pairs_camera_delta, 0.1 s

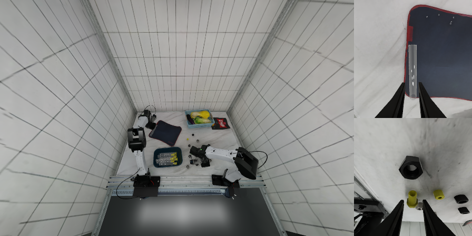R 236 378 851, 26 60 76, -8 -77 64, 37. L -253 101 1041, 8 42 90, 95 25 -20, 24. Camera 923, 0 -64 -76

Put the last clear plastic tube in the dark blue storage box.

R: position x=+10 y=-8 z=-15 rotation rx=-1.5 ry=-9.5 rz=+7.4 grip=+1 | L: grip=-1
